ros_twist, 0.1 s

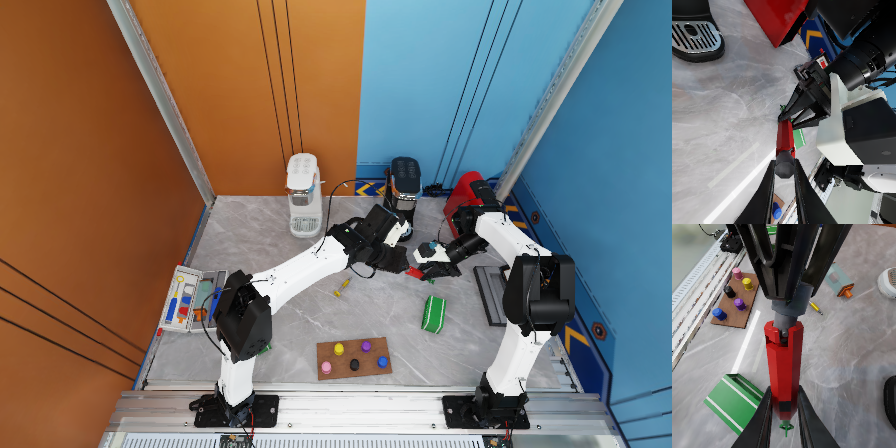R 318 -182 135, -17 68 -71, 97 25 1, 24. L 305 -112 203, 18 -67 -72, -54 -68 49, 19. Camera -123 59 877, 64 1 -76, 1 -100 0

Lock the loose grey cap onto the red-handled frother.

right_twist: {linear: {x: 0.002, y: -0.008, z: -0.007}, angular: {x: 0.00, y: 0.00, z: 0.00}}
right_gripper: {position: 0.001}
left_twist: {linear: {x: -0.008, y: -0.004, z: -0.017}, angular: {x: -0.14, y: -0.15, z: 0.12}}
left_gripper: {position: 0.000}
